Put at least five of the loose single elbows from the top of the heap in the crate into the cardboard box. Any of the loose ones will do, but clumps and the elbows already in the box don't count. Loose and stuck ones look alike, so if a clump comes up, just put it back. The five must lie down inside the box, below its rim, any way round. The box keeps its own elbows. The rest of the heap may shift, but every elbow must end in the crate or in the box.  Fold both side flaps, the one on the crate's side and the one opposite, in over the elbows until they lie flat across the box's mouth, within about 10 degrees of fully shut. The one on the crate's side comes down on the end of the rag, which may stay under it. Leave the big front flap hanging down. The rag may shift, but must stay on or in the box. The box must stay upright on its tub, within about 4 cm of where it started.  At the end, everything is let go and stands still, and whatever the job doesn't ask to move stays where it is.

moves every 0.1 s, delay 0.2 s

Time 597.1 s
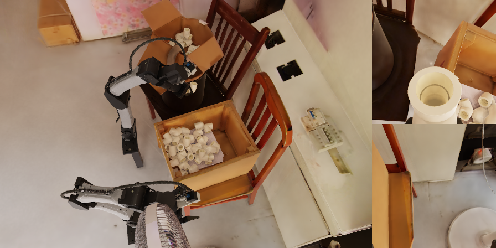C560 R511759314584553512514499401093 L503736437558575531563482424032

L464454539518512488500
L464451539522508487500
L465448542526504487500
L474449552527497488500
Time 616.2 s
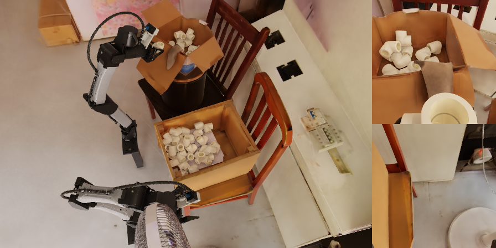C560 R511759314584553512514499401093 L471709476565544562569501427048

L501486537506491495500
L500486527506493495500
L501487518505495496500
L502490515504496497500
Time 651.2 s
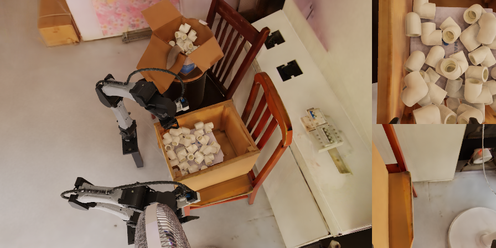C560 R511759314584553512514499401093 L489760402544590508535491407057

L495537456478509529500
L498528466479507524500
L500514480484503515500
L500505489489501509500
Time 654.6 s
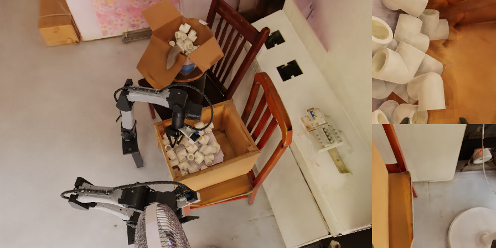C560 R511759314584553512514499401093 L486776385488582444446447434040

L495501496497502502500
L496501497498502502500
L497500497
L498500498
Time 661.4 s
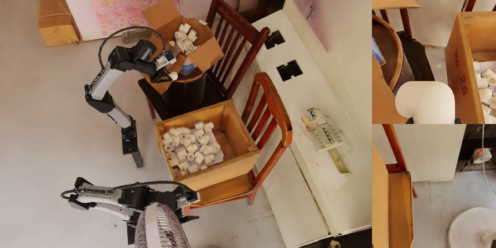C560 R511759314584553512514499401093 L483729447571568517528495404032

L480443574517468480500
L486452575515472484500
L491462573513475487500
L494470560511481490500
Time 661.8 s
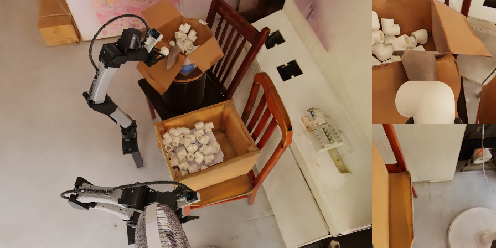C560 R511759314584553512514499401093 L473713471567549555563500423032

L493474548510485492500
L492475532509490493500
L492476521509493494500
L495478512508496494500
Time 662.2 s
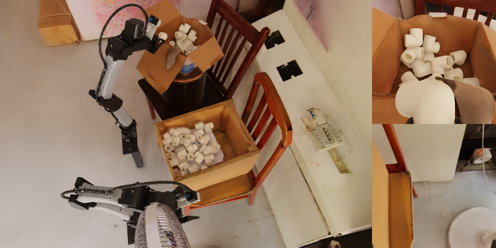C560 R511759314584553512514499401093 L472711488558545568576500435032

L496479507508497495500
L497481506507498495500
L497482506507498495500
L497482505506498496500
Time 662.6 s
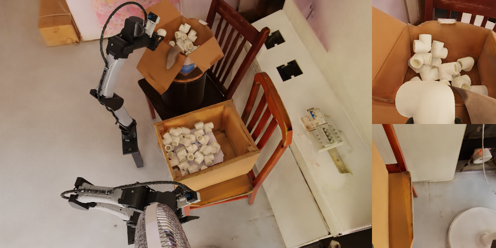C560 R511759314584553512514499401093 L471710492555543571579500439032

L497483505506498496500
L498484503506498496500
L498489503504499497500
L498494501
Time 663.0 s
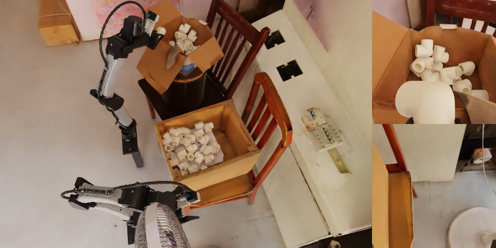C560 R511759314584553512514499401093 L470708493555540573580500440032

L498497500
L500499498
L500500498
L500500498
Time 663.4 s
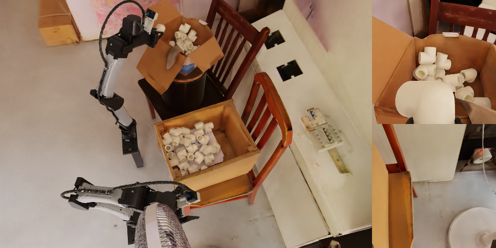C560 R511759314584553512514499401093 L470705495555537575580500441032

L500500498
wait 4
L507498503501503499500
L514495506502505497500
L526491513503510495500
L536490521504513494500
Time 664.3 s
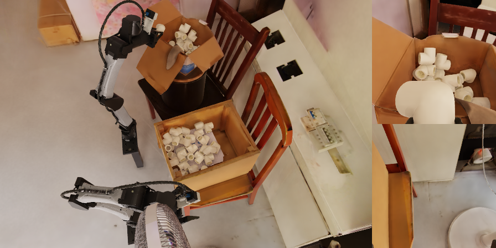C560 R511759314584553512514499401093 L470705494556535575580500440032

L548490530506518492500
L555488534508522490500
L558488538510526489500
L559490541511528489500
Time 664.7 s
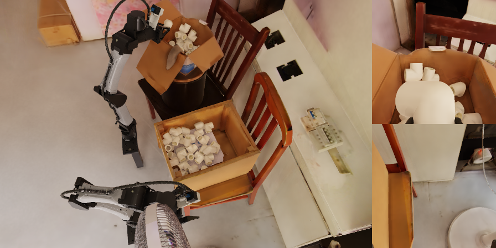C560 R511759314584553512514499401093 L480703501566530569573496431032

L554503542504526489500
L547512539498523489500
L534524529487515491500
L524531522477508492500
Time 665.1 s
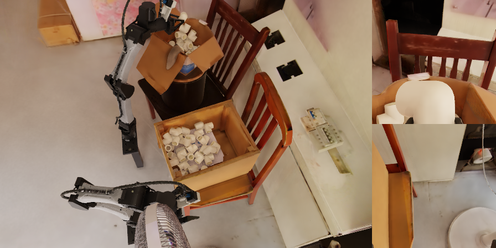C560 R511759314584553512514499401093 L496706516582521553555492417032

L515534513470502494500
L510536509466497496500
L505540505464493499500
L504545502462492501500
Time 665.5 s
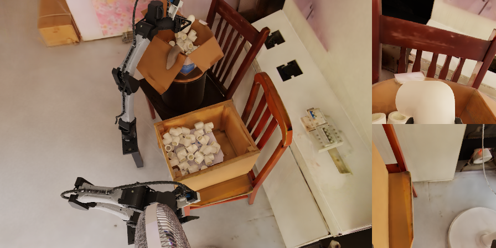C560 R511759314584553512514499401093 L504716524587525542549471418032

L503545500464491502500
L504544499466491503500
L503535499474493503500
L504527499481495502500
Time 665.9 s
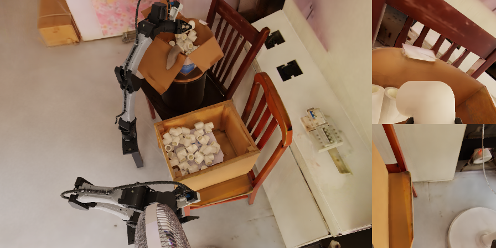C560 R511759314584553512514499401093 L504726526584537539554447435032

L504518498489497502500
L505512498494499502500
L505512498495500502516
L505512498496501502516
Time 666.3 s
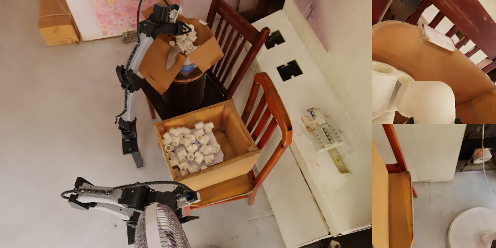C560 R511759314584553512514499401093 L504730526582543538558438447032

L505511498496501502511
L505511498496501502500
L504511498496501502500
L503509500497500502500
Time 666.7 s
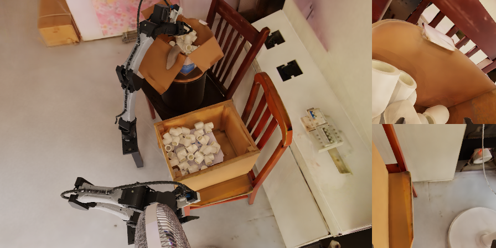C560 R511759314584553512514499401093 L504731526582544537558437447047

L501506500
hold
hold
hold
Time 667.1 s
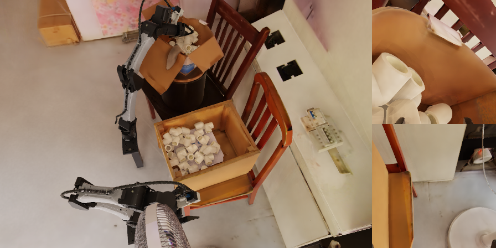C560 R511759314584553512514499401093 L505733526581546536559437449047

L501492500506503499500
L502485501513505499500
L501472501524509498500
L501460501533512497500
L499451499539513497500
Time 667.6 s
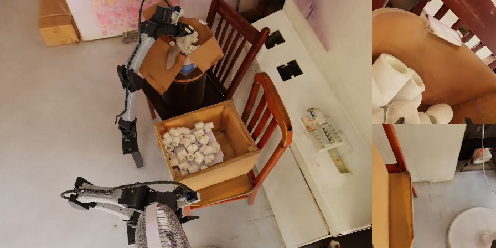C560 R511759314584553512514499401093 L505733526581546536558439446047

L496443494542512496500
L489439491544510497500
L482437489544508499500
L467440489541503502495
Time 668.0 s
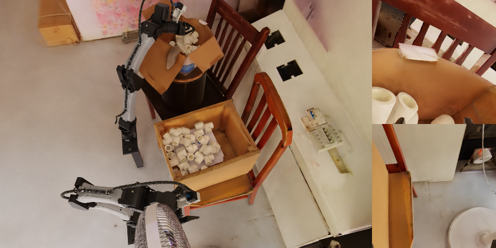C560 R511759314584553512514499401093 L507726527585536538551457426047

L455446488537498506495
L436458482524491510490
L424472476513484513490
L419483470504482513490
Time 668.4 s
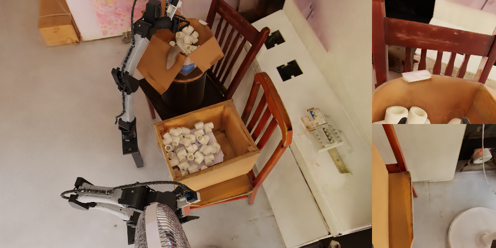C560 R511759314584553512514499401093 L499714525586525545550485415041

L420490466501482513490
L424497476502488510490
L428503487503494507490
L432513504506501503490
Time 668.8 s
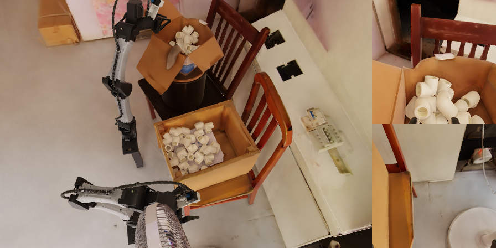C560 R511759314584553512514499401093 L475707517573531561565496424026

L440519516508507499490
L447519520512511496492
L451509519517512494494
L475503518520515493500
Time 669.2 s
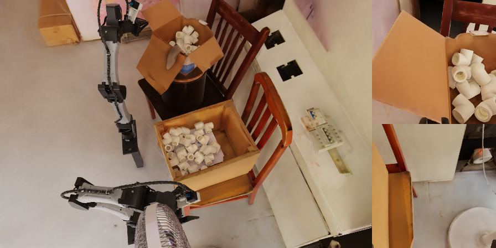C560 R511759314584553512514499401093 L450715521567534566571495430011

L497499520521517492500
L520497522517517493500
L529497525511514494500
L535490523506511496500
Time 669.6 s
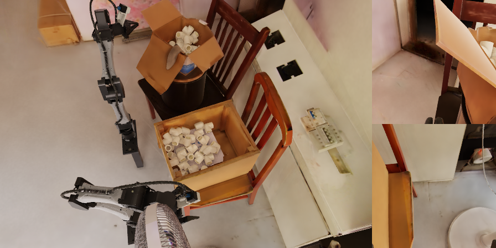C560 R511759314584553512514499401093 L439724530575523562565494424004

L535486520501509498500
L528468505502507499500
L522459491501505499500
L519461478500503500500
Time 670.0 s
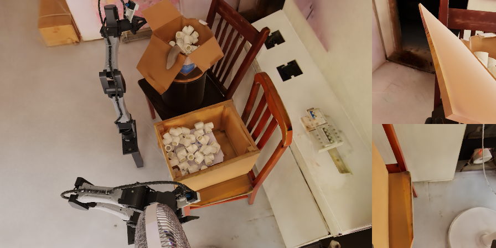C560 R511759314584553512514499401093 L451723539583518553555495416004

L520467473499503500500
L525481472496501502500
L527491473495500504500
L529502474493497507500
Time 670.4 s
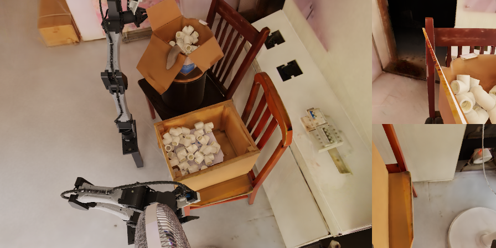C560 R511759314584553512514499401093 L459709533585516550550500414004

L528509474493495509500
L525518476492492512500
L522521473493490514500
L517525473494488516500
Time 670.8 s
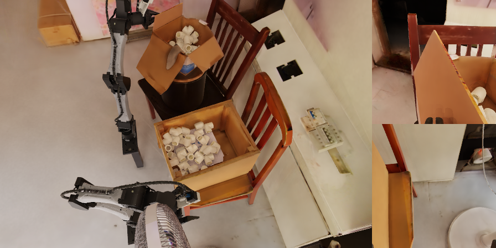C560 R511759314584553512514499401093 L471709525585524548550497413004

L513528475494487517500
L506527483494488515500
L502524490494490513500
L499517496496492509500
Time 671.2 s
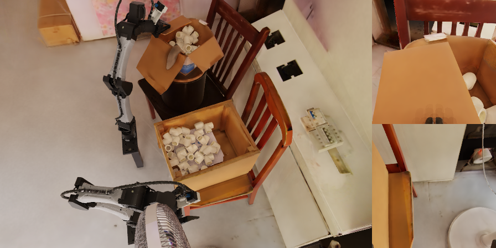C560 R511759314584553512514499401093 L481717516577541550555497417004

L498510497497495506500
L498504499499497503500
L497501500
L498500500
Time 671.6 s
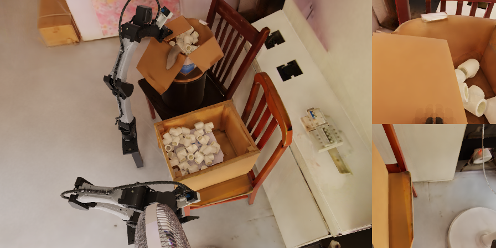C560 R511759314584553512514499401093 L482722513570550552560499420004

L498499500
L498499500
L498499500
L498499500
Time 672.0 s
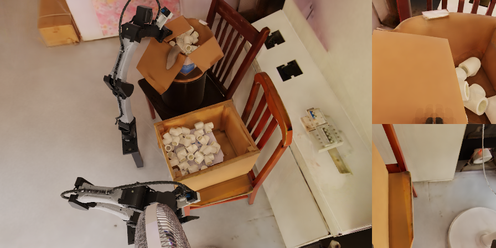C560 R511759314584553512514499401093 L482723513569551552561500420004

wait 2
L498497498500496500500
L497494497501492500500
L497485489502487499500
L498476482504483498500
L503465467507481495500
L504458456509478491500
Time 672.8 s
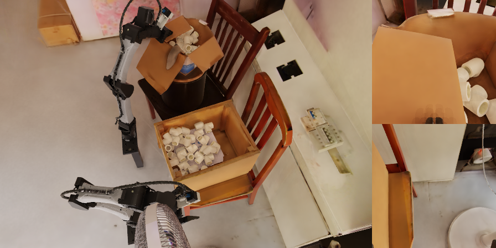C560 R511759314584553512514499401093 L483722512564552557566500425004

L513467447509482490500
L519480447508485490500
L524499451506487491500
L528509455505489492500
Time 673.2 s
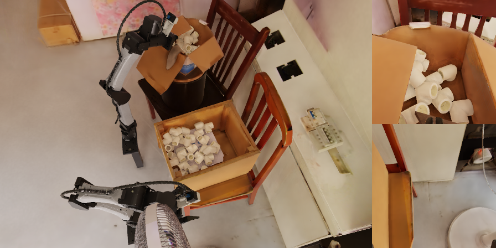C560 R511759314584553512514499401093 L490714493561545565573501431004

L523512455506491491500
L518506453507492488500
L514504462508492485500
L513503472509491482500
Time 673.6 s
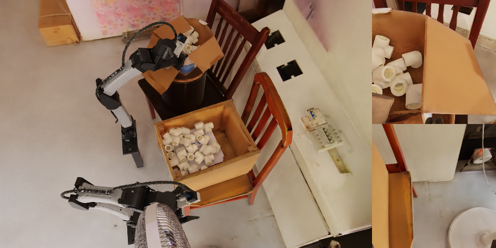C560 R511759314584553512514499401093 L502723472561544566572504431004

L512511487509490483500
L513516496509489483500
L511518499508490483500
L509519500507491483500
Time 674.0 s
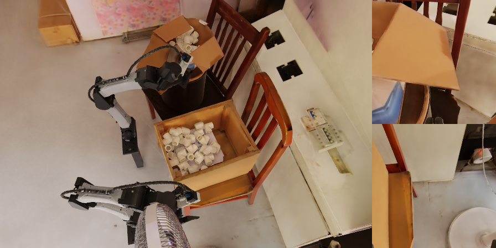C560 R511759314584553512514499401093 L508733460562534570574505432004

L511514507508493483500
L514511515508494484500
L519499526509495487500
L522490536509496490500
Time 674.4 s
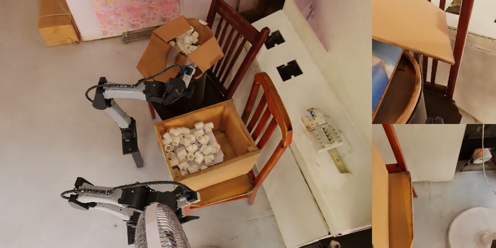C560 R511759314584553512514499401093 L511746459560527575577504437004

L523482540508496493500
L523481537508498497500
L519469522506499499500
L515456509504500499500
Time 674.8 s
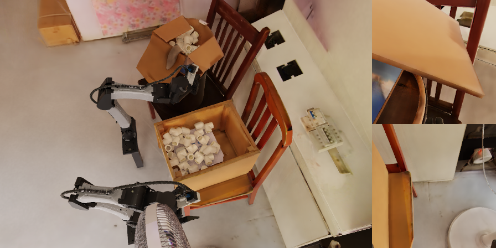C560 R511759314584553512514499401093 L516749469557517580581502442004

L510447500
L506450498501501502500
L502459501499501506500
L499465503498501509500
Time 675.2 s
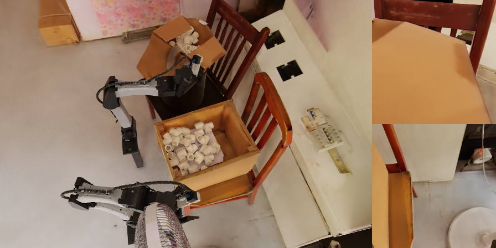C560 R511759314584553512514499401093 L522736474556512582582501443004

L492469508496501510500
L487472513494501510500
L480477521493500510500
L476481525492499509500
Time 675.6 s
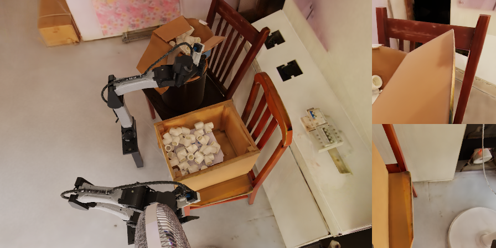C560 R511759314584553512514499401093 L521720475557514581582502442004

L475493527492501510500
L475502529491502510500
L475514530488504512500
L477520530486506513500
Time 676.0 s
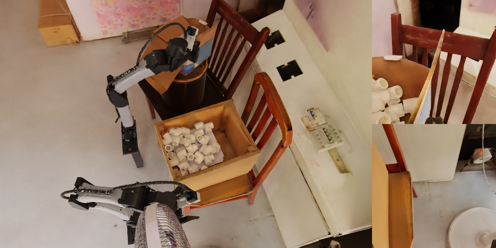C560 R511759314584553512514499401093 L513709483554521581583501444004

L479526528484508513500
L480530526483510513500
L484535521485511512500
L488538518487512511500
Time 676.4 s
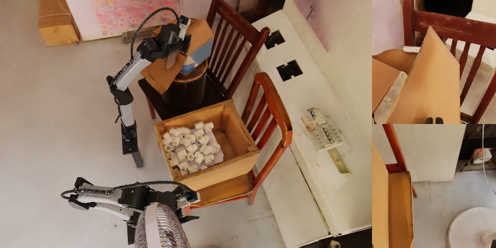C560 R511759314584553512514499401093 L503711495553534578583501444004

L494537512489510510500
L495530508491508509500
L498518504494506506500
L499514506496504505500
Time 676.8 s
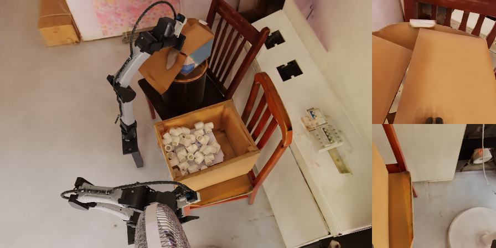C560 R511759314584553512514499401093 L498721502553550569579500439004

L501509505498503504500
L500504504499502502500
L500503503
L500503503
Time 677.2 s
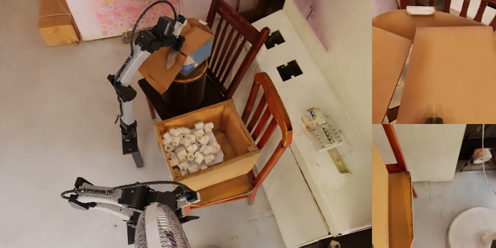C560 R511759314584553512514499401093 L497725503553554565578500437004

L500503503
L500503503
L500503503
L500503503
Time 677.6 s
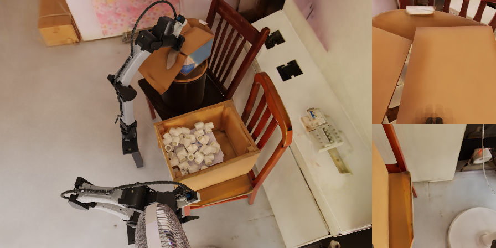C560 R511759314584553512514499401093 L497725503553554565577499437004

L500503502
L500502501
L500502501
L500502501
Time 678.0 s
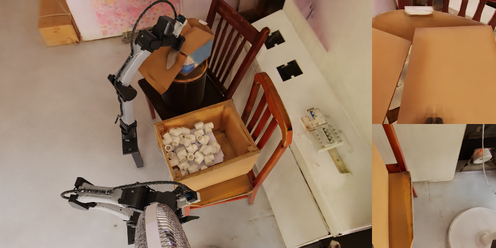C560 R511759314584553512514499401093 L497725503554554564577500436004

L499502500
L499502500
hold
L500502500
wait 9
L501494500502502499500
L503487500504505496500
L499475498507507494505
L495463497510508491505
